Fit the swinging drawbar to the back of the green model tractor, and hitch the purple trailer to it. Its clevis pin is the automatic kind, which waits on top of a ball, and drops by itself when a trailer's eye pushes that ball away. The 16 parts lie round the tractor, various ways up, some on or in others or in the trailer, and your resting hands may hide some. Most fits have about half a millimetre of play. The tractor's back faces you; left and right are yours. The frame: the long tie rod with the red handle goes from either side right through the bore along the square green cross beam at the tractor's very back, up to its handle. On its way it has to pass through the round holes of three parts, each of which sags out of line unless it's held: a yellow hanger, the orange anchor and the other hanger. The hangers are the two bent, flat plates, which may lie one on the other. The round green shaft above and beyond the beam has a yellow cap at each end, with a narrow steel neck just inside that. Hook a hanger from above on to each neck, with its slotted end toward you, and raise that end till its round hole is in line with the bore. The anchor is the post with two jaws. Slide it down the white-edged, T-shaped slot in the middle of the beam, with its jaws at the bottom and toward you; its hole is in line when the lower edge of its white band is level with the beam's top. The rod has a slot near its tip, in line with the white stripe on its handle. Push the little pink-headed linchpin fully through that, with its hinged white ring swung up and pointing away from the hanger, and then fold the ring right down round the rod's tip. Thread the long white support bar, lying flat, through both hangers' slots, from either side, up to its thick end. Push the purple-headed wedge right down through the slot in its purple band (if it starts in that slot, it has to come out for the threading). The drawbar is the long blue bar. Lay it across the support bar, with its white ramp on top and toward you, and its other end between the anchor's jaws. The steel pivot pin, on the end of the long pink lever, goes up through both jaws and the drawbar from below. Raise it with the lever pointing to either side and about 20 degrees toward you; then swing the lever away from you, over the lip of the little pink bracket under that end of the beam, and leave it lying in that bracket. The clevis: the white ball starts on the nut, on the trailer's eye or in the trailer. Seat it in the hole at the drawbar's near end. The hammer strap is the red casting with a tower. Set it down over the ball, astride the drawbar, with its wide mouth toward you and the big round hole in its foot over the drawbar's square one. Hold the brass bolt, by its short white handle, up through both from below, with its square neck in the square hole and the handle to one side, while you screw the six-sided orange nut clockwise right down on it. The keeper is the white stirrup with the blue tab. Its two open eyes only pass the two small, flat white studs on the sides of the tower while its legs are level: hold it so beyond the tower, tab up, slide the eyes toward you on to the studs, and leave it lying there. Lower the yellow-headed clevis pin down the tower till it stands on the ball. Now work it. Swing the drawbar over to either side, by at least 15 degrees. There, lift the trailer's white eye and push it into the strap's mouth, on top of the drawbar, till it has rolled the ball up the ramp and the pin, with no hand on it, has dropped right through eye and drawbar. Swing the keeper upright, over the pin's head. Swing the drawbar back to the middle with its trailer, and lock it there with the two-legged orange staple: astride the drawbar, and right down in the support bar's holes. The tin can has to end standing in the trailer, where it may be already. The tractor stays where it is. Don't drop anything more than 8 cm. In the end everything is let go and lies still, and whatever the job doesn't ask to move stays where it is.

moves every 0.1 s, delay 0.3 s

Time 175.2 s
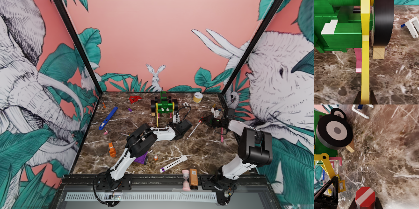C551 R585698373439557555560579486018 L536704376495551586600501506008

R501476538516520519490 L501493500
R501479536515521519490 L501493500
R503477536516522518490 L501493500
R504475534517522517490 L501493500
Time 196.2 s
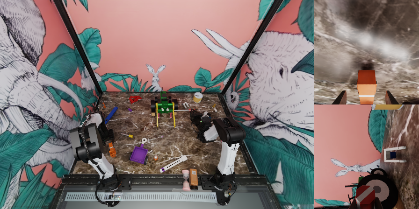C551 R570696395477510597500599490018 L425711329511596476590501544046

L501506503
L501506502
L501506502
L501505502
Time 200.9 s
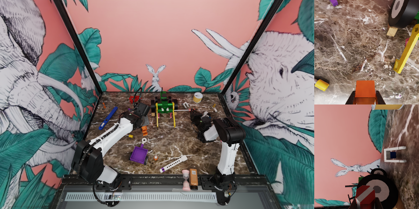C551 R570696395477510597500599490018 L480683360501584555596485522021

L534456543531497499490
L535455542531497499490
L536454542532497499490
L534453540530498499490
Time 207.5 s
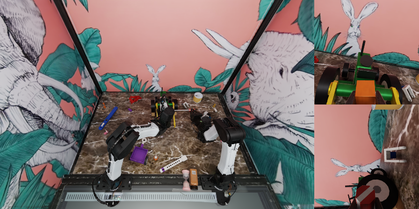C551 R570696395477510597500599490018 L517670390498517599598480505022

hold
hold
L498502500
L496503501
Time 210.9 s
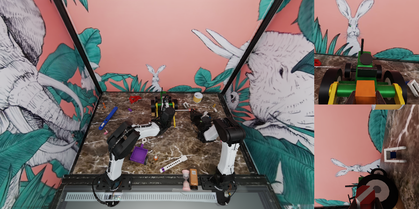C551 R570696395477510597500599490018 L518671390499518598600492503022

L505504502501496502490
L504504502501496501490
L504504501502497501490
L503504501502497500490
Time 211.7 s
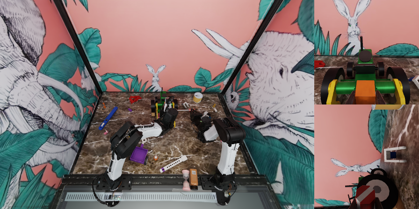C551 R570696395477510597500599490018 L520673390495519598600501505022

L502495501
L502497500
L502499500
L502500500
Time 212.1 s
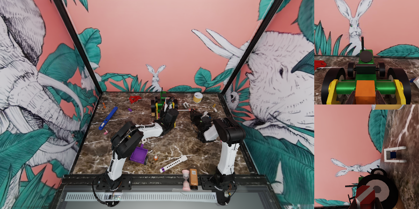C551 R570696395477510597500599490018 L520673390494517598600500506022

L502500500
L502500500
L502501501
L501501504
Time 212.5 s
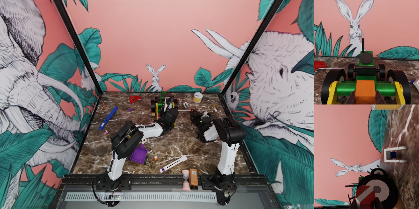C551 R570696395477510597500599490018 L520672390493517598600500507022

L500502506499501500490
L498502507
L500504506
L501507503
L502510501
L501512501
L501512500
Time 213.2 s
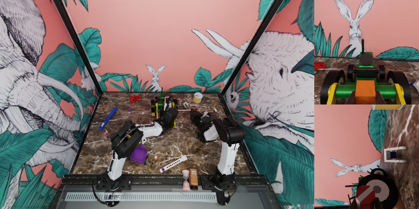C551 R570696395477510597500599490018 L519672391494517598600499506022

L501513500
L501512499
L501511499
L501510499
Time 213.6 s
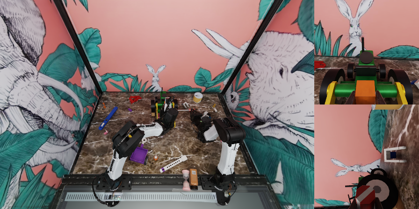C551 R570696395477510597500599490018 L520674391493517598600500507022

L501510499
L501510499
L501509499
L501509499
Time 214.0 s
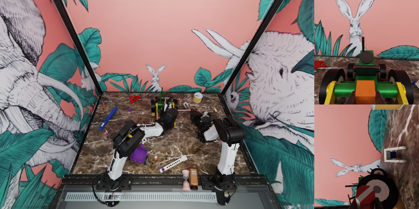C551 R570696395477510597500599490018 L519674391493516598600500507022

L501508499
L501508499
L502508499
L502507499
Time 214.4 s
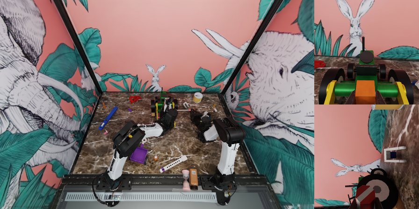C551 R570696395477510597500599490018 L519674391493516599600499507022

L501507500
L501507500
L501507500
L502507499
L502507499
L501507500
L501507500
L501507500
L501507501
L501506502
L501506503
L500506504
L500506504
L500506503
L501506504
L500506504
L501506503
L500506504
L500506504
L501506503
L500506503
L500506504
L500506504
L501506503
L500506503
L501506502
L502506500
L502506498
L503506497
L503506497
L501506498
L500505499
L500505499
L500498498
L499491498
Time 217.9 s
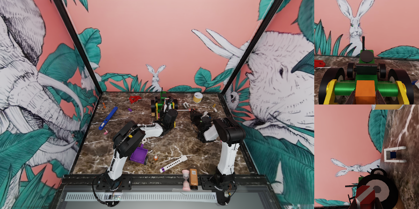C551 R570696395477510597500599490018 L519676391493516598600499507022

L499490498
L499491498
L499491498
L499491498
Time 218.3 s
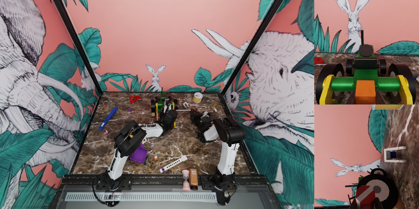C551 R570696395477510597500599490018 L520679391494518598600500506022

L499491498
L499491498
L500492498
L499497498
L499502499
L499506499
L499509500
L499512500
L499515500
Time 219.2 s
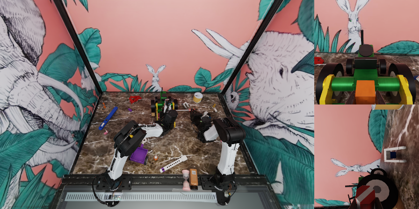C551 R570696395477510597500599490018 L520679391494518598600500506022

L499518501
L499520501
L499521502
L500521502
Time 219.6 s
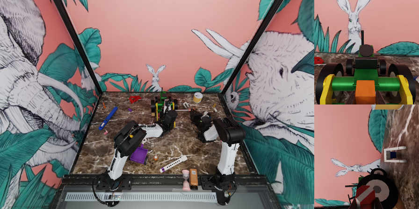C551 R570696395477510597500599490018 L519679391494517598600499506022

L500521502
L500521502
L500521502
L499521502
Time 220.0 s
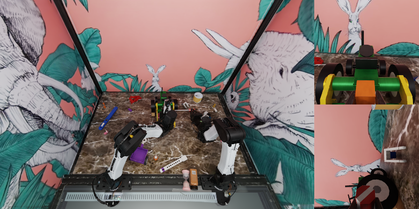C551 R570696395477510597500599490018 L519679391495517598600498506022

L499520502
L499520502
L499519503496500501490
L499519503496501501490
L499519503496501501490
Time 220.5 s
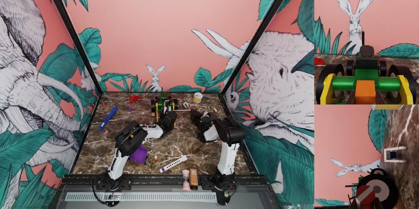C551 R570696395477510597500599490018 L519679391493514599600499507022

L499519502496501501490
L499519502496501501490
L499519502496501501490
L499519502496501501490
L500519502496501501490
L500519501496501501490
L501519501496501501490
L501512502494501501490
L501505503493501501490
L501505503493501501490
L501506502494502500490
L501506501495502500490
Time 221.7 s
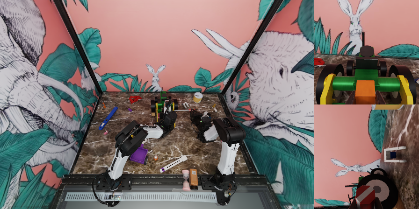C551 R570696395477510597500599490018 L519679391493514599600499507022

L501506501496502500490
L501506501496502500490
L501505501496502500490
L501505501496502500490
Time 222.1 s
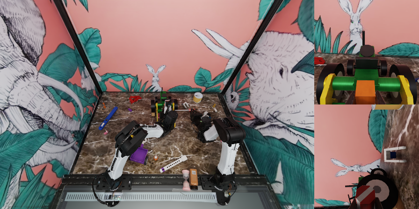C551 R570696395477510597500599490018 L519679391492516598600499508022

L501505501496502500490
L501505501496502500490
L501505501496502500490
L501505501496502500490
L501505501496502500490
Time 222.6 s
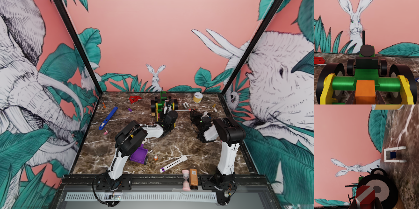C551 R570696395477510597500599490018 L519679391492516598600499508022

L501505501496502500490
L501507500496503501490
L502508499497503501490
L502510498496503502490
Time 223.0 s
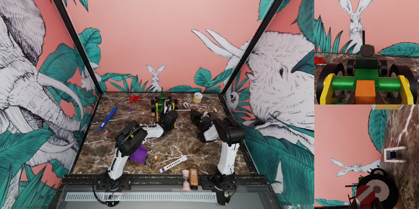C551 R570696395477510597500599490018 L519679391492516598600499508022

L502512497496503503490
L502512497496503503490
L501512497496503503490
L501512498496503503490
L500512498496503503490
L501512498496503503490
L501512498496503503490
L501512498496503503490
L500505498498501503490
L499499498
L499499498
L499499498
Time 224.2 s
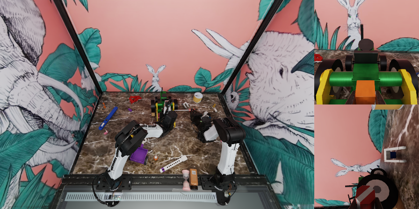C551 R570696395477510597500599490018 L519682391495519598600500506022

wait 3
L499499498
L500499499
L500499499
hold
R498500499 L500502499
R495500499500499500490 L499504500
R494500499 L498507500499499500490
R492500499500498500490 L497510500
R492500499 L498510500
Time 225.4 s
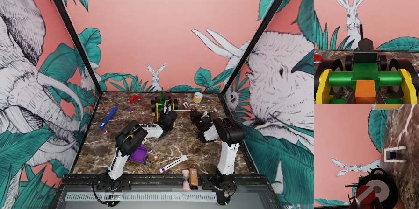C551 R570696395477510597500599490018 L520682391495520598600501505022

R492500499 L498510500
R493500499 L498510501
R493500499 L498510501
R494500499 L498510501
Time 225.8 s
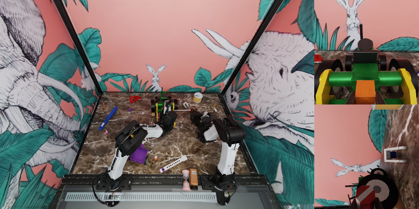C551 R570696395477510597500599490018 L520682391495519598600501505022

R495500499 L498509501
R496500500 L498509500
R497500500 L498508500
R497500500 L498506500
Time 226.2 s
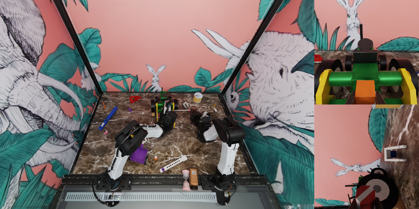C551 R570696395477510597500599490018 L520683391495519598600501505022

R497500500 L498504500
R497500500 L498502500
R498500500 L498502500
R498500500 L498502500
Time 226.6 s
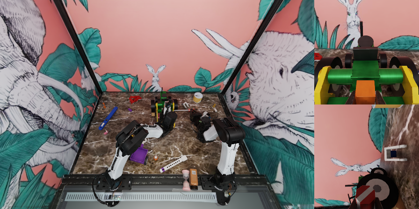C551 R569696395477510597500600490018 L519684391495520598600501505022

L498502500
L498502500
L498502500
L498502500
L498502500
L498502500
L498502500
R498500500 L498503500
R497501500 L498505500
R496501500 L498505500
R496501501 L498504500
R493501500 L498504500
R490501500 L498503500
R489501499 L498503500
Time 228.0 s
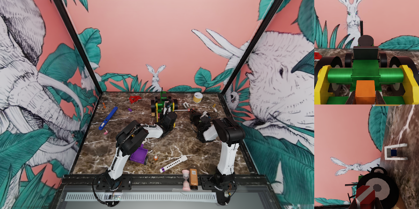C551 R569696395476510597500599490018 L519685391495520598600500505022

R490501500 L498503501
R495501500 L498503500
R495502500500501501490 L498502501
R494502500 L498501500
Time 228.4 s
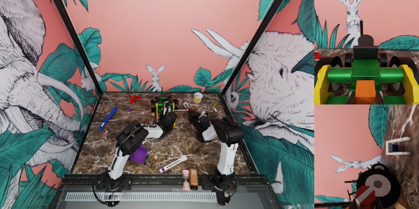C551 R566696395475510596501599490018 L519685391495520598600500505022

R494501500 L498501500
R496501500 L498501500
R498501500
hold
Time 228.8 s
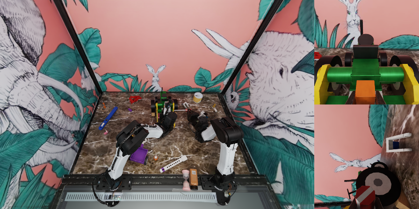C551 R564696395474510596501599490018 L519685391495520598600500505022

hold
hold
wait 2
R503500500
R503500500
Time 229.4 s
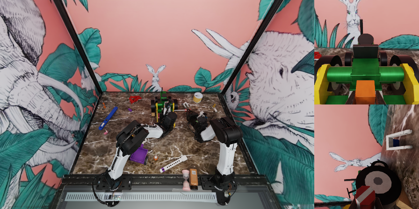C551 R562696395474510596500599490018 L519685391495520598600500505022

R503500500
R503500500
R503500500
R503500500
R503500500 L499500500499499501514
R502500500 L499500500499499501512
R502500500 L498500501500499500510
R502500500 L501486506504499495500
R502500500 L503476508507499492500
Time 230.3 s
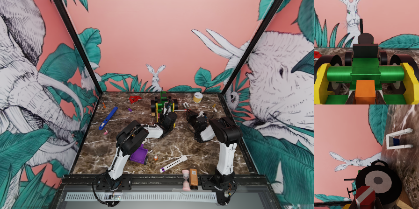C551 R562696395474510596500600490018 L519688390494523597600503505028

R502500500 L504476508507499492500
R502500500 L506474497507500492500
R502500500 L507474487507500492500
L505477478505500494500
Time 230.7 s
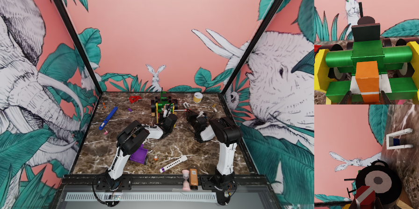C551 R562696395474510596500600490018 L518692389493527596599509505033

L505477473504501494500
L503477478504500494500
L500480488503499494500
L497485495503499495500
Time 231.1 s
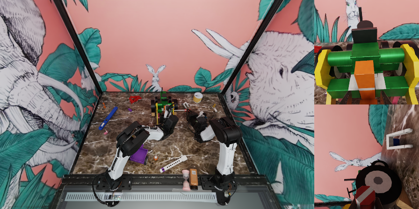C551 R562696395474510596500600490018 L520690386494524597600507505033

R496500500 L497489497502499496500
R492500499 L497489497502500497500
R489500499 L498488497502500496500
R487500499 L498488497502500496500
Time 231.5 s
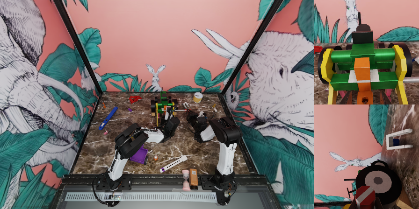C551 R562696394475510596500600490018 L521687382494523597600505505033

R487500500500499500490 L499488498502500496500
R484500500 L500491499502500497500
R482500499 L501496500
R479500499500496500490
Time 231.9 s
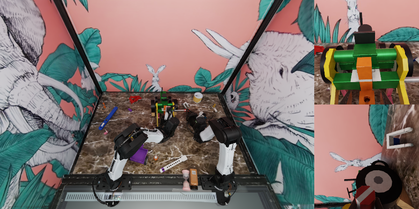C551 R561696394476509597500600490018 L520686382494522597600504505033

R479500499500495500490 L501502499
R479500499500494500490 L501502499
R479500499500494500490 L500502500
R479500499500494501490
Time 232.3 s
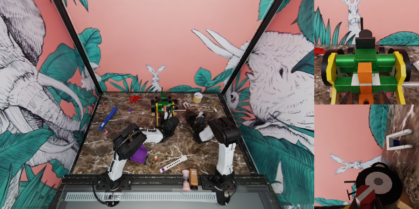C551 R562696394479509597500600491018 L520684382495521598600502505033

R480500499500494501490 L500502501
R480500499499493501490 L500502500
R487500499499495500490 L500502501
R497500499499497500490
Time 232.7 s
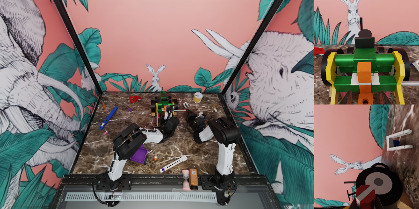C551 R561696394479509597500600491018 L520684381495521598600502505033

R500500499
hold
hold
hold
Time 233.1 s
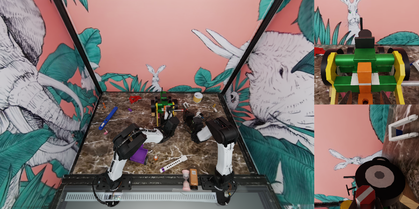C551 R556696394476509597500600491018 L520684381495521598600502505033

hold
hold
hold
hold
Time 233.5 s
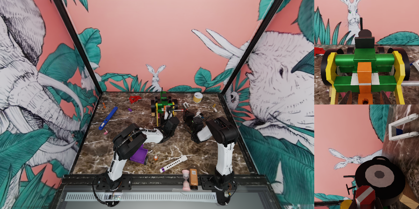C551 R556696394475509596500600491018 L520684381495521598600502505033

hold
hold
hold
R498501499 L488510500494500500500
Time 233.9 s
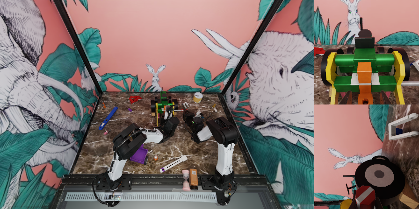C551 R556696394474509596500600490018 L520684381495521598600502505033

R495500499 L477518500488499499500
R495501499 L479517499488500499500
R493500499 L475516498487500498500
R491500500 L478511496487501497500
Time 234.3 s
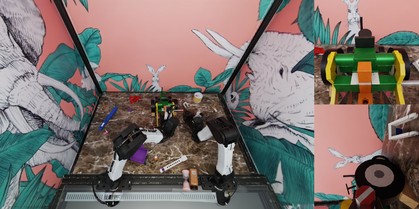C551 R556696394474510596500600490018 L520685381495523597600502505033

R490500500 L479510494487501497500
R490501500 L484507495490501497500
R491500500 L486507494491501498500
R491500500 L488507493492501498500
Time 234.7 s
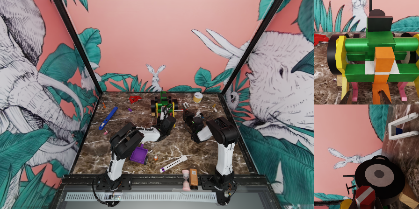C551 R556696394474510596500600490018 L513692382493534594600502506033

R491500500 L487505494492501498500
R491500500 L487502495493501498500
R491500500 L488500496494501498500
R491501500 L489500496494501498500
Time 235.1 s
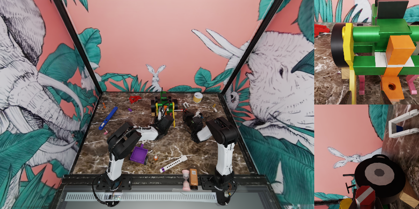C551 R555696394474510596500599490018 L510696381494542590600502506033

R491501500 L489501495494500498500
R492501500 L490500495495500498500
R493501500 L492498495497500498500
R493500500 L494496496498500498500
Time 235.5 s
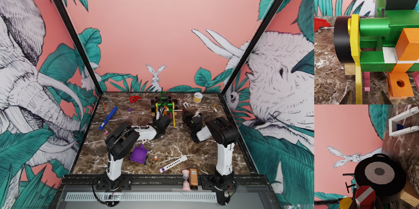C551 R554696394474510596500599490018 L507698381494547588600502505033

R493501500 L494494497
R494500501 L495493497
R496501501 L495493498
R496501501 L496493498
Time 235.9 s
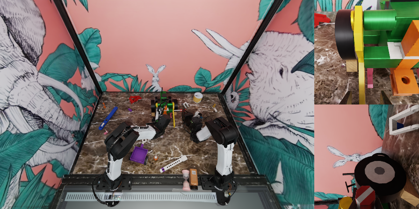C551 R553696394474510596501599490018 L506699380494550587600502505033

R497501501 L498497499
R497501501 L498501499
R497501501 L499503499
R496501501 L499502499
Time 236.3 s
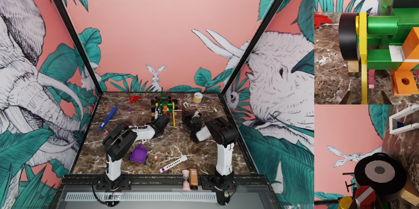C551 R553696394474510596501599490018 L505697380495550587600500506033

R497500501
R498501501
hold
R504501501
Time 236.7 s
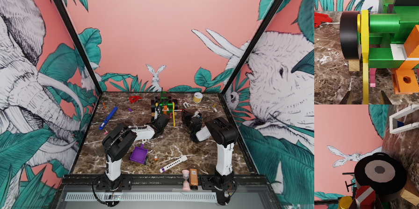C551 R552696394474510596501599490018 L505697379495551586600500506033

R505500501
R505500501
R504500501 L500505505
R504500501 L500510509
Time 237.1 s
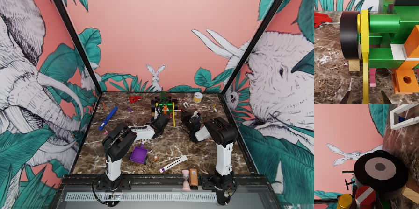C551 R551696394473510596501600490018 L505697379495551586600500506033

R504500501 L500513512
R504500501 L502515511
R504500501 L504517510
R504500501 L505514509
R504500501 L505512510
R504500501 L504512511
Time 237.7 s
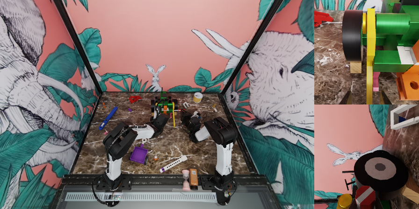C551 R551696394473510596501600490018 L503699381494551586600499507033

R503500501 L505512511
R504500501 L505510511
R503500500 L506507509
R503500500 L506503508
